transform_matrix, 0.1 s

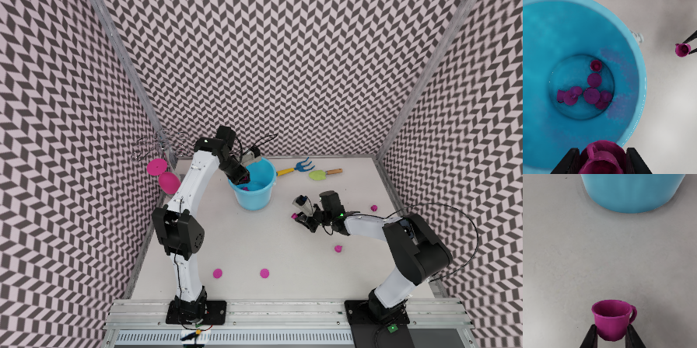R 335 -75 64, 36 67 -65, 85 -52 -6, 21. L 412 142 246, 23 -40 -89, -85 -53 1, 34. Camera -102 65 887, 64 2 -77, 0 -100 -2
right matrix: 0.379 0.854 0.356 0.335 0.533 -0.516 0.671 -0.075 0.757 -0.065 -0.651 0.064; gripper: 0.021
left matrix: 0.475 -0.849 0.234 0.412 -0.748 -0.529 -0.400 0.142 0.463 0.015 -0.886 0.246; gripper: 0.034

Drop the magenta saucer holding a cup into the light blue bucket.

right matrix: 0.355 0.764 0.539 0.335 0.389 -0.645 0.658 -0.058 0.850 -0.024 -0.526 0.098; gripper: 0.015
left matrix: 0.570 -0.778 0.263 0.450 -0.701 -0.628 -0.338 0.131 0.428 0.008 -0.904 0.229; gripper: 0.027
